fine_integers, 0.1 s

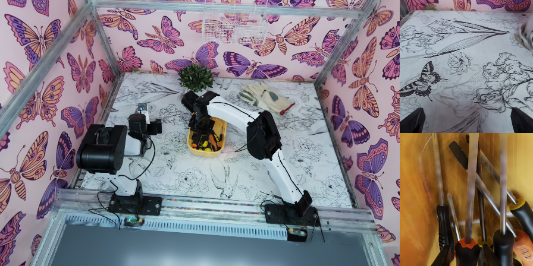R 338 70 38, 11 7 -99, -26 -96 -10, 30. L 379 317 61, 89 5 -45, 5 -100 -1, 88. Camera -198 48 854, 55 2 -84, 6 -100 1
33789,6984,3846,-30217,4053,-1563,3036,37929,31683,6148,-26401,-580,-16258,8760

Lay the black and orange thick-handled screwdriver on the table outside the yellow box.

33785,6965,4021,-30220,4034,-1612,2976,37931,31685,6152,-26399,-580,-16260,8760
